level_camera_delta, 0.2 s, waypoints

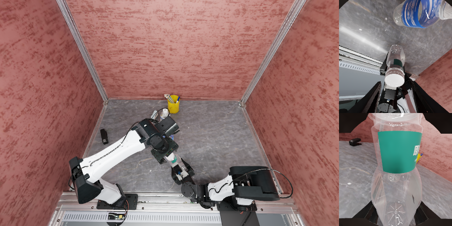R 56 777 287, -40 19 90, 83 -35 44, 57. L 13 649 279, 35 93 2, 72 -29 63, 60. Camera 875, 1 77 64, 100 -2 0

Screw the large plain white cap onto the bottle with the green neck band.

R499499499500500501459 L496501502501499502501
